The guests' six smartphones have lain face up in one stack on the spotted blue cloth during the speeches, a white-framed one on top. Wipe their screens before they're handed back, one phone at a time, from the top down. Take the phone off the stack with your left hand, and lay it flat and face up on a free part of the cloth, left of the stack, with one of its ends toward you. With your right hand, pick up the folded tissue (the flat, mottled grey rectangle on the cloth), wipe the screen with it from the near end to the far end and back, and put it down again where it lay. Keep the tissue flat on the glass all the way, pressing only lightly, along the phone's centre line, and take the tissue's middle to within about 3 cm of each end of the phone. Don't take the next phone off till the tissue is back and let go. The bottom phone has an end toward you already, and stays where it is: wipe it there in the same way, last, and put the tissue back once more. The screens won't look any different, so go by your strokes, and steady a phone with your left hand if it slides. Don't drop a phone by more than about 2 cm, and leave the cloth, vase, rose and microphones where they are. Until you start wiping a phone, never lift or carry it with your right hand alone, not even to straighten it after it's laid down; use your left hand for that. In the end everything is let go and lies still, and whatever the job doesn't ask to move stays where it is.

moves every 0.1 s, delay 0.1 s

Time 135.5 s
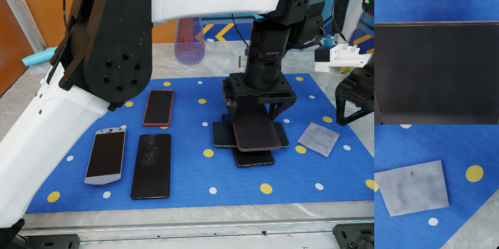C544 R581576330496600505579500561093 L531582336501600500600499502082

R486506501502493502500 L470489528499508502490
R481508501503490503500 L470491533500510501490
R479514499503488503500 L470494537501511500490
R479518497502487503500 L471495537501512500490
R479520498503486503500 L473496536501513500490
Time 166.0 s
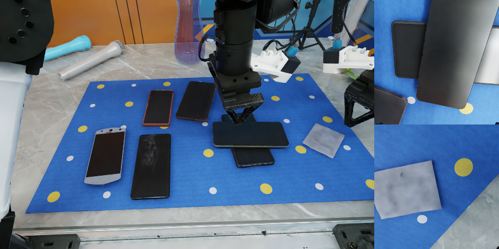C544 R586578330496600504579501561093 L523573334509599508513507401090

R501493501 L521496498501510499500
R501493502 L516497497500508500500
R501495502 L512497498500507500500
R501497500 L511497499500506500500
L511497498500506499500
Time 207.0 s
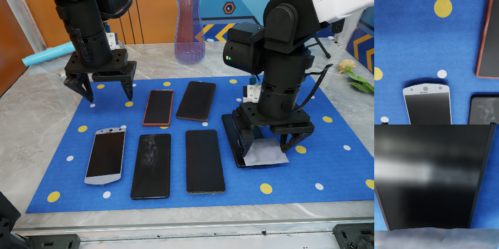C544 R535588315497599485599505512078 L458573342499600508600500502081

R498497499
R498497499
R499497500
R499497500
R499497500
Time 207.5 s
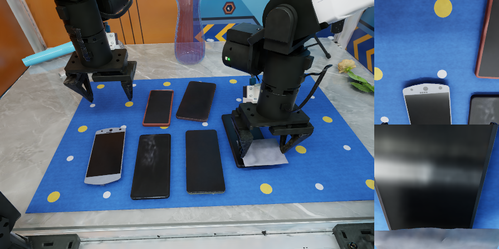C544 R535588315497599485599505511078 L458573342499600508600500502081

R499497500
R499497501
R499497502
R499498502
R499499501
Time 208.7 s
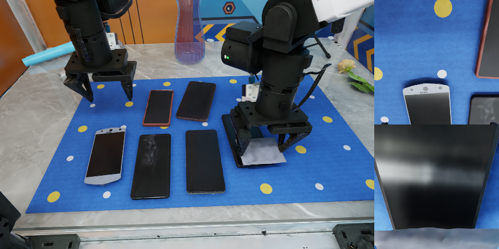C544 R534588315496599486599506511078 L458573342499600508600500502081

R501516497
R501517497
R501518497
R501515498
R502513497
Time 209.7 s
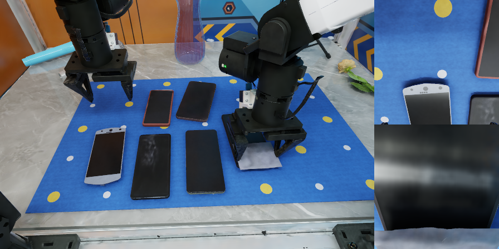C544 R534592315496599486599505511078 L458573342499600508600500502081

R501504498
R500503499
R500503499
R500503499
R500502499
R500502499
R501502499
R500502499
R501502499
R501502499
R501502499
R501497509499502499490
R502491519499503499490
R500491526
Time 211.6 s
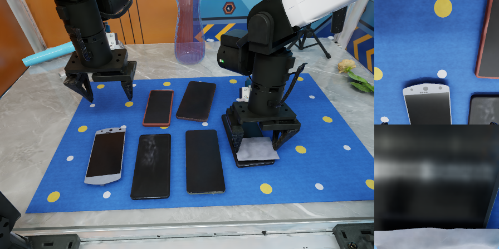C544 R534593322498598479600503505078 L458573342499600508600500502081

R498493538506497502490
R498493539506497501490
R498493539506497501490
R499493539506497501490
R500493538506497501490
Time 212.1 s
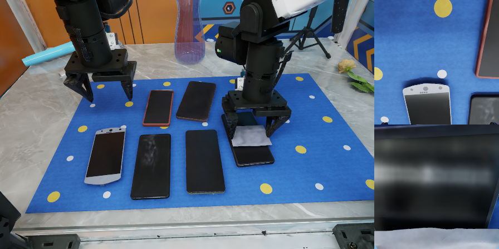C544 R532593332497598479600504506078 L458573342499600508600500502081

R500494537506497501490
R500494537505498501490
R501494537505498501490
R501494537505498501490
R501494537505497501490
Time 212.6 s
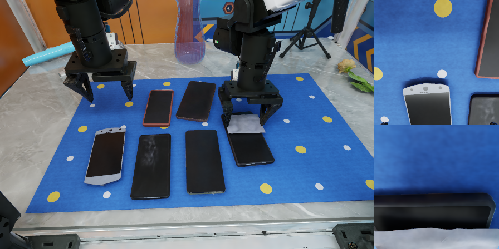C544 R531593342497598480600505506078 L458573342499600508600500502081

R502495529505497501490
R502495522505497500490
R501492507506496501490
R499489498508495502490
R500489491508496502490
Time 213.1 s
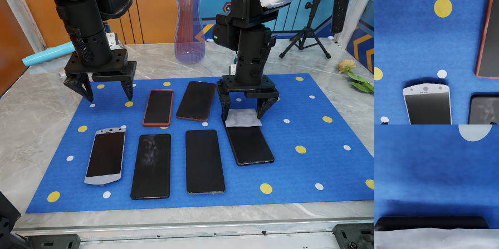C544 R531593345496598482600505507078 L458573342499600508600500502081

R501489487506496502490
R502490483504498501490
R502490482503499501490
R503491479
R502491479
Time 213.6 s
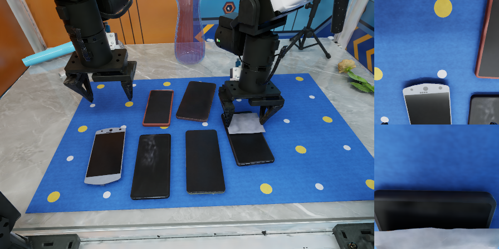C544 R532593338496599487599506511078 L458573342499600508600500502081

R502492479
R502492478
R502492477
R502493476
R502493476
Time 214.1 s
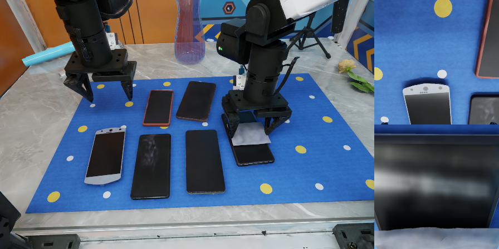C544 R533593330496599488599505512078 L458573342499600508600500502081

R502493476
R502493476
R502493476498501501490
R502493476
R502493475
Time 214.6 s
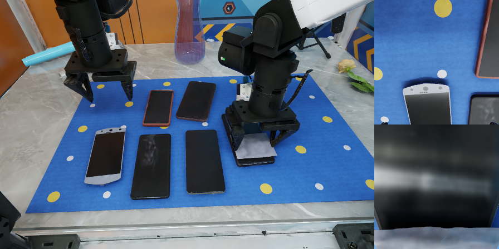C544 R533593321496599488599505512078 L458573342499600508600500502081

R503494475
R502494475
R502493483
R501493490
R501482495498502500490
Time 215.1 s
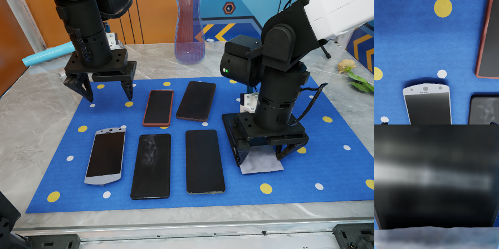C544 R534593314496599488599505512078 L458573342499600508600500502081

R501471496
R501460497498501499490
R498451501
R499459502
R502471499
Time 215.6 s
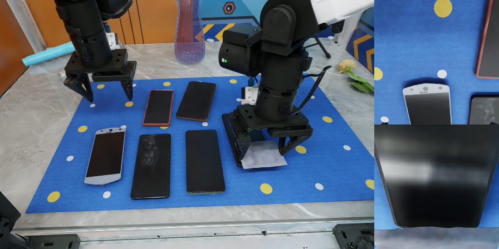C544 R533585313497599485599505511078 L458573342499600508600500502081

R504481498
R503483500
R500483502
R500484503
R499485503
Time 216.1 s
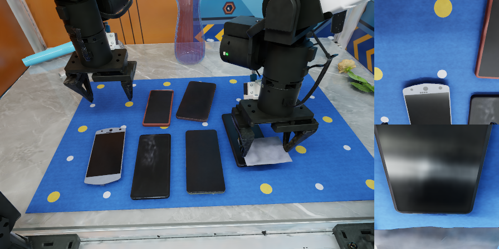C544 R534583312498599484599504511078 L458573342499600508600500502081

R500490503
R500495501
R501499501
hold
hold
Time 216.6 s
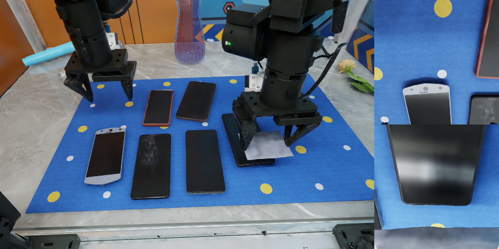C544 R534580312497599485599505511078 L458573342499600508600500502081

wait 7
R507501504500496500490
R516501507500491500490
R529502512500485499490
R540502513500479498490
R533503506500481497490
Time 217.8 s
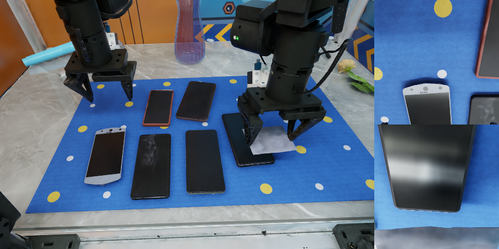C544 R539579317496599486598506519078 L458573342499600508600500502081

R537505503499478496490
R540506503498475496490
R535506501498481496490
R538505502498479496490
R540505502498475496490
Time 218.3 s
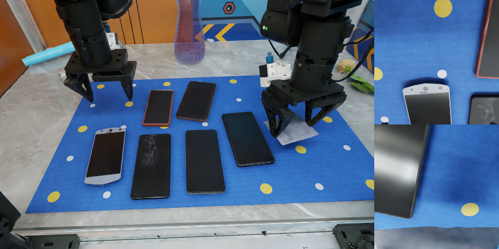C544 R552580323500599488591504541078 L458573342499600508600500502081

R533505500498480496490
R537506502498478495490
R538506503498476496490
R532506500497480497490
R534508501498479496490
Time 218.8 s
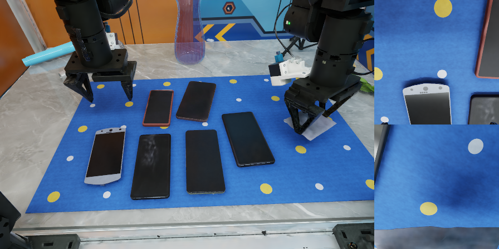C544 R565580328506599490581501559078 L458573342499600508600500502081

R533510502498476497490
R526509501498480497490
R519517500499485498490
R511523498498489498490
R509528497498492499490
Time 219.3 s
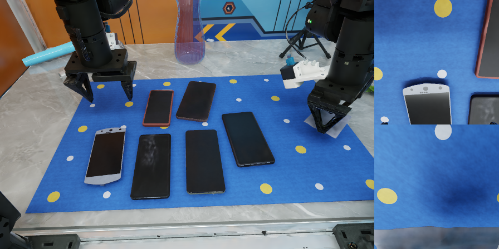C544 R572583329509599492570500572078 L458573342499600508600500502081

R507525498498495499490
R506524498498497499490
R504521497498498499490
R504520496497499499490
R503519495497499499490
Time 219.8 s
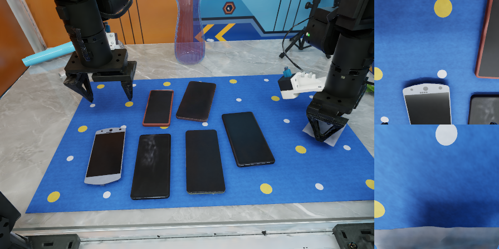C544 R573589331509599493567499574078 L458573342499600508600500502081

R503519494497499499490
R504519492497499499490
R503518492496499499490
R503515492496499499490
R503512493496499499490
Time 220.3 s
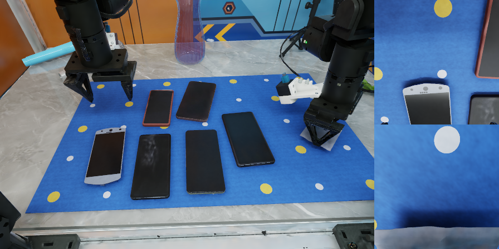C544 R573592331509599493567499574078 L458573342499600508600500502081

R504510492496499499490
R504509491496500499490
R504509490496500498490
R503509490496500498490
R503508491496500499490
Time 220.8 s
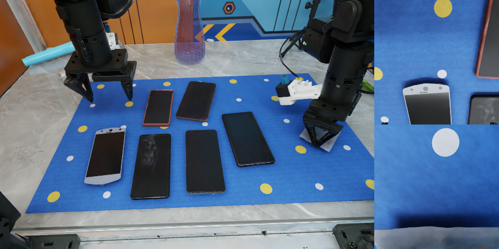C544 R574594330510599492567500574078 L458573342499600508600500502081

R502505495
R501502498
hold
hold
hold
R500500500500500500517
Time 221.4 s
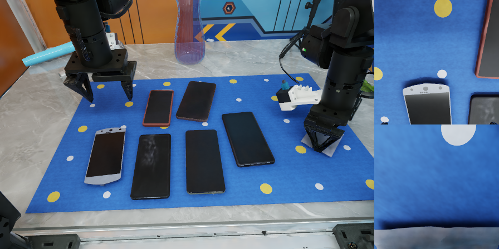C544 R574595329510599490567501574080 L458573342499600508600500502081

R500500500500500500517
R500500500500500500512
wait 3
R500489500
R500478500
R500457500
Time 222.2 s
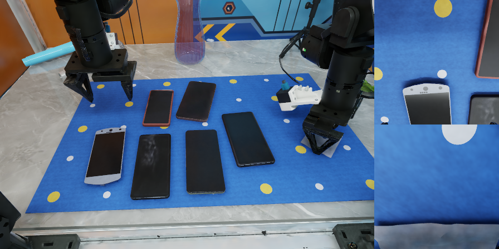C544 R574594328511599488567502574093 L458573342499600508600500502081

R499438503
R500436502
R501443495
R502465488496500499500
R502480487496500499500
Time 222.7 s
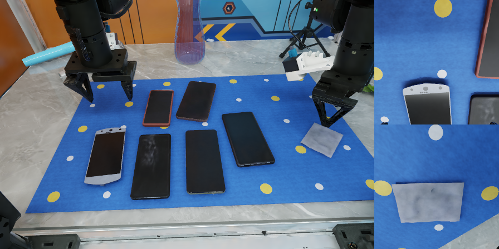C544 R574575332510599492567499574093 L458573342499600508600500502081

R501488490
R500490495
R500490498
R499490500
R499491501
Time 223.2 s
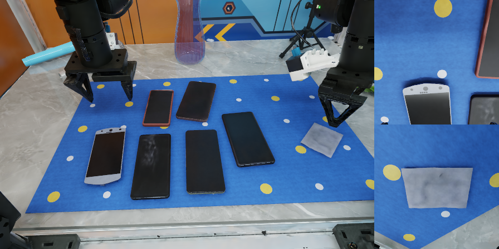C544 R574574329511599489567501574093 L458573342499600508600500502081

R499494502
R500498501
hold
hold
hold
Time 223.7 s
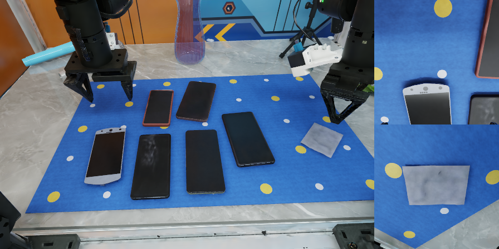C544 R574572329510599490567501574093 L458573342499600508600500502081

hold
hold
hold
hold
hold
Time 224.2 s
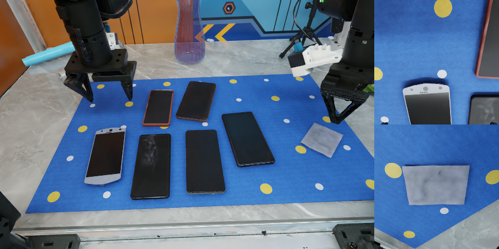C544 R574572329510599490567501574093 L458573342499600508600500502081

hold
hold
hold
hold
hold
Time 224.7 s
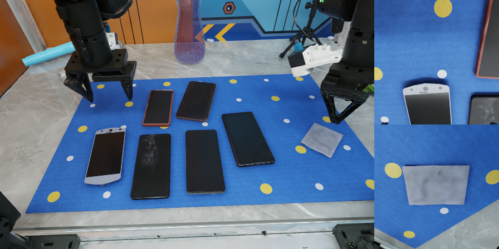C544 R574572329510599490567501574093 L458573342499600508600500502081

done
